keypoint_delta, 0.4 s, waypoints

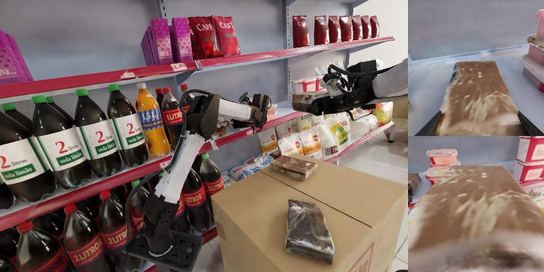R 444 180 674, -13 30 95, 99 1 14, 76. L 143 219 844, -34 20 92, 94 7 33, 78. Camera 827, -6 30 95, 98 18 0

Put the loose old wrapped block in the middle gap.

R500500500540501506459499495 L489480460449484488529496509
